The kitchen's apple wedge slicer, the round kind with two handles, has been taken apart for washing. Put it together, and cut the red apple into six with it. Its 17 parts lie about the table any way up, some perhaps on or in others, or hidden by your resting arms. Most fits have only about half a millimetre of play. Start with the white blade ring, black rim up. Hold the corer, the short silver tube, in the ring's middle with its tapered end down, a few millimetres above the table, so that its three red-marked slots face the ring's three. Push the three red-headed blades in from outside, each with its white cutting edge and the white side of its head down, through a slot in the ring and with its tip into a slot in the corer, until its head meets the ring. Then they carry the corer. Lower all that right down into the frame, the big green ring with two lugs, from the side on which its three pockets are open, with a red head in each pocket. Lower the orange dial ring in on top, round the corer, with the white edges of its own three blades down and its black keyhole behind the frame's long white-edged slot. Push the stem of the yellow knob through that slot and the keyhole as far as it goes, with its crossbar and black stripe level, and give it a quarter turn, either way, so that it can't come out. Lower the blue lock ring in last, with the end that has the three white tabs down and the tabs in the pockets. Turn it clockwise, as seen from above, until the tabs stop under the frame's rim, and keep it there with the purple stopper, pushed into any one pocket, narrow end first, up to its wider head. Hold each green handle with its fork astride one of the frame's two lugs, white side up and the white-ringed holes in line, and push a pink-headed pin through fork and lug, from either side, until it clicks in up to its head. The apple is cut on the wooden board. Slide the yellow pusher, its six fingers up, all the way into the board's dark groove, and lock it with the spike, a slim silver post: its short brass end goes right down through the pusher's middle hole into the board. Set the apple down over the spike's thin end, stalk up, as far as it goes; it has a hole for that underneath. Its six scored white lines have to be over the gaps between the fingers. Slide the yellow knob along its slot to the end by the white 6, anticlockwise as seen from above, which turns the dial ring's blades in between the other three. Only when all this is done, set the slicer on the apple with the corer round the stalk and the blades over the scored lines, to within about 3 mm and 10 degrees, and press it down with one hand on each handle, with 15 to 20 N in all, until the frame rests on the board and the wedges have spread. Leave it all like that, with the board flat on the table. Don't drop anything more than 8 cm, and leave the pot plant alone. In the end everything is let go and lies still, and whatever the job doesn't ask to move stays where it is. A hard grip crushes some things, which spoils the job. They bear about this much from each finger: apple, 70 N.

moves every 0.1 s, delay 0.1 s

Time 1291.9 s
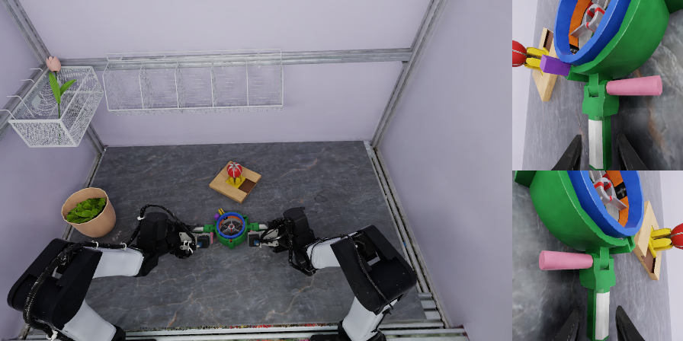C551 R505717366446560559500429571033 L450717364550560563504570429034

hold
hold
hold
R500500500500500500467 L500500499500501500466
R500500500500500500467 L500501499500501500466
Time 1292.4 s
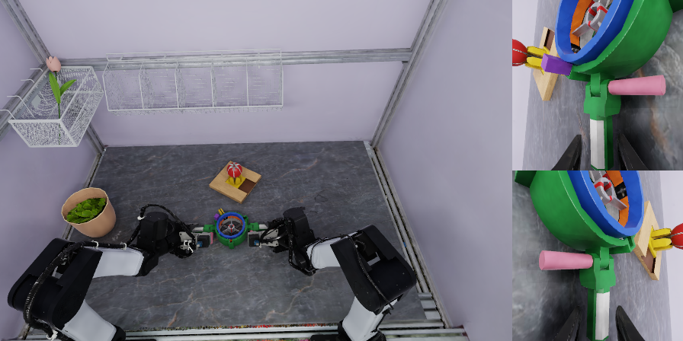C551 R505717366446560559500429571026 L449717365550560563505570429026

R500500500500500500482 L501500499500501500483
R500501500499500500482 L500500499500501500483
R500501500499500500482 L500500499500501500483
hold
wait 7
